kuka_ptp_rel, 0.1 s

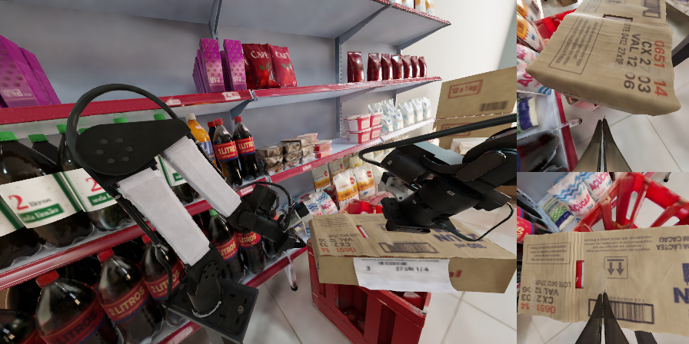R joints 44 72 38 -25 11 32, 235 -113 490, 49 22 -84, 20 -97 -14, 0. L joints -28 79 13 17 27 27, 206 107 424, 32 -67 -67, -91 -42 0, 0. Camera -152 44 789, 87 39 -30, 35 -92 -18

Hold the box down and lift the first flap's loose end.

R: PTP_REL {A1 0.16, A2 0.10, A3 -0.81, A4 0.94, A5 0.06, A6 -0.01}
L: PTP_REL {A1 -0.51, A2 1.31, A3 0.73, A4 0.57, A5 -0.18, A6 -0.26}
